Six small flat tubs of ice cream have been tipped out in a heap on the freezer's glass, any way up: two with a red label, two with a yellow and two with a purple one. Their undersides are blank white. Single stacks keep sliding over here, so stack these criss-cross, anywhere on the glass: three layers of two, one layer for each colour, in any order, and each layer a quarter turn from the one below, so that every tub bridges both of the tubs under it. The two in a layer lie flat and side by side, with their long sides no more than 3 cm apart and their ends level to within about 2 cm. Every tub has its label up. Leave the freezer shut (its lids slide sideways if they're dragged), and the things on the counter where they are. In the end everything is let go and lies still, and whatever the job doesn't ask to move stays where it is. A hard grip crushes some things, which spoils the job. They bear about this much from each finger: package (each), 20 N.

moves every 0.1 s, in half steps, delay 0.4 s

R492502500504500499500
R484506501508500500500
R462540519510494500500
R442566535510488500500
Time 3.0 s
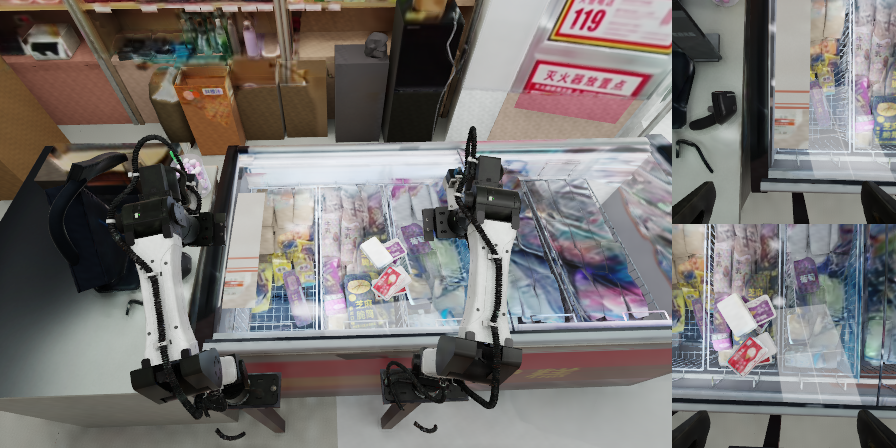C555 R567673371496590543600501505094 L431670365497588547600501505094

R427600561508480500500
R424618585508476500500
R422618595515474499500
R419616598518472500500
R418608596522468500500
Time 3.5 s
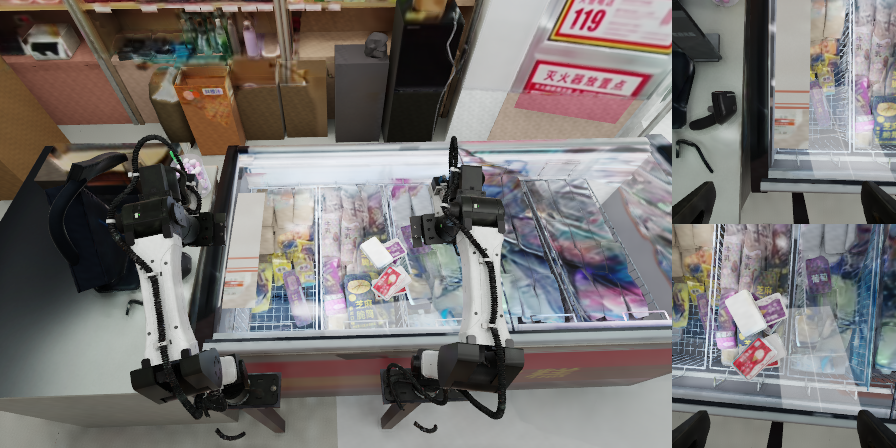C555 R558685373492591541599502515094 L431670365497588547600501505094

R418604594526464501500
R423604587526460501500
R427604577526454503500
R443576560524460505500
R456550544521466506500
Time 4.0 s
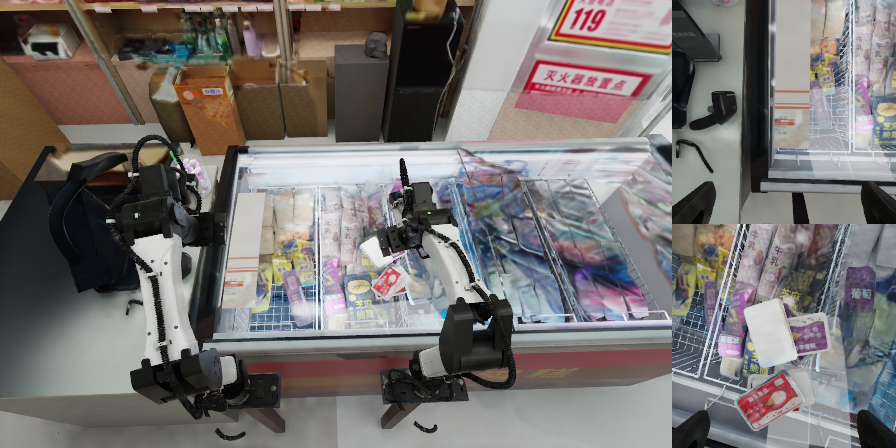C555 R544709385485590540595502532094 L431670365497588547600501505094

R467516530519476508500
R474502519513484507500
R480502508507488505500
R484506501501492504500
R485508495499492504500
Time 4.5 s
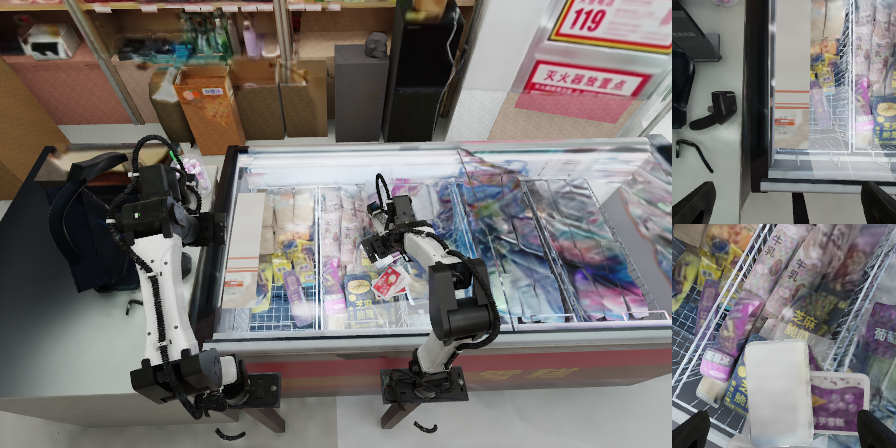C555 R536728396477587544586497552094 L431670365497588547600501505094

R485510493499494506500
R487510493497494504500
R491508494
R494502499
hold
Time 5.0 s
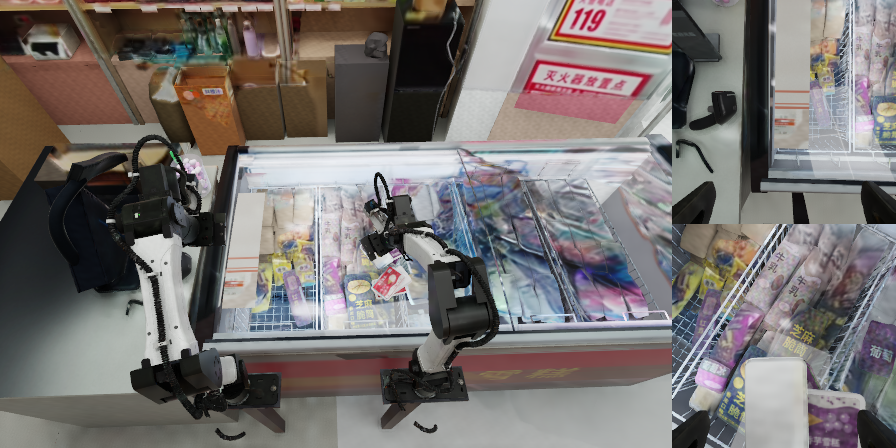C555 R535728397475585547584495554094 L431670365497588547600501505094

hold
hold
hold
R499510504502500500500
R499522506504500501500
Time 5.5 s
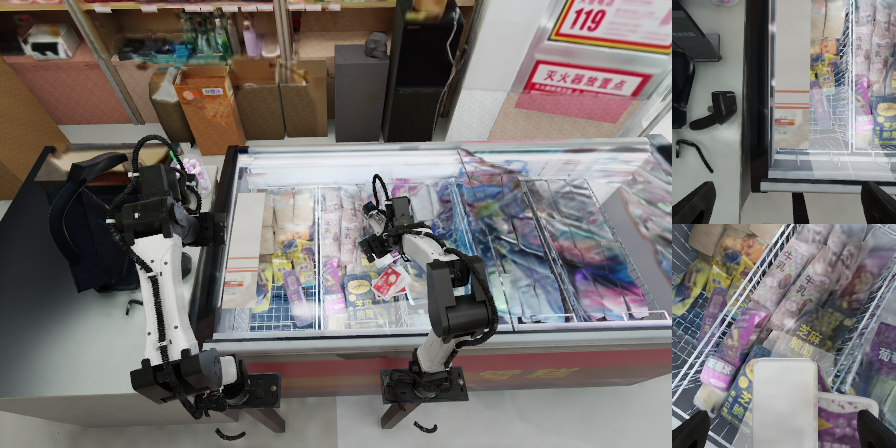C555 R533729397472585545583497556094 L431670365497588547600501505094

R498538508505500503500
R497552505
R496548507
R498538512506502501500
R498522512508502502500
R500516510508502502500
R501508506
R501506504
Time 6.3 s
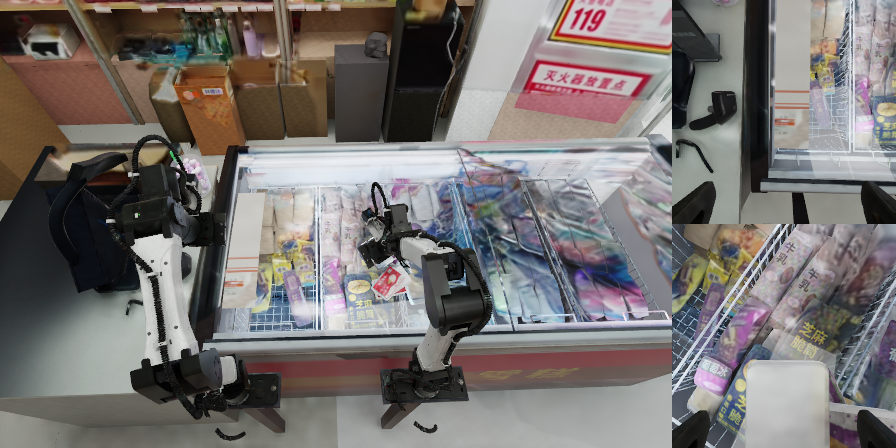C555 R533738397472585545583498556094 L431670365497588547600501505094

R502504502
R502506500
R502506498
R503508496
R503506496
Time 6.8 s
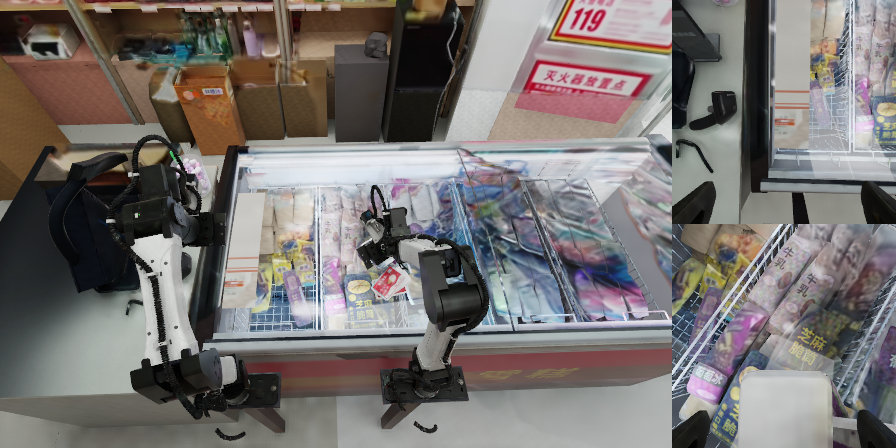C555 R532739398471583548582496556094 L431670365497588547600501505094

R502504498
hold
hold
hold
R502500500500500500472
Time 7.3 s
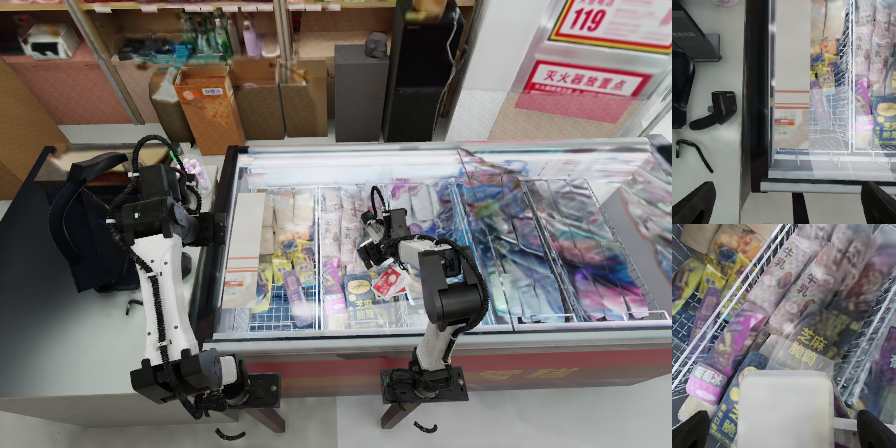C555 R532740398471583548582496556094 L431670365497588547600501505094

R502500500500500500472
R502500500500500500477
R502500500498500500491
R502500500500500500495
hold
hold
